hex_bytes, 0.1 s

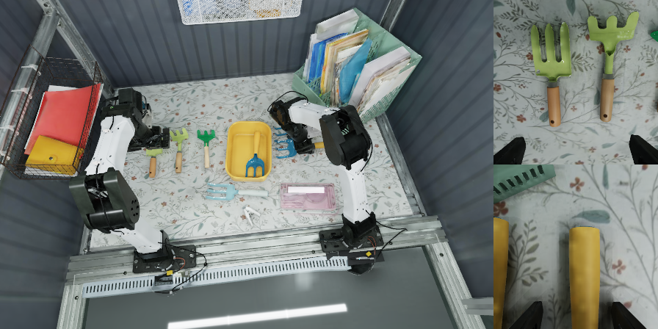R 225 906 552, 53 85 7, 11 1 -99, 58. L -332 781 479, -2 97 23, 100 0 9, 90. Camera 922, -2 89 46, 100 2 0

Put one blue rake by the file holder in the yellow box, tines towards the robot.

8008008008038067F5670800800800800800800010
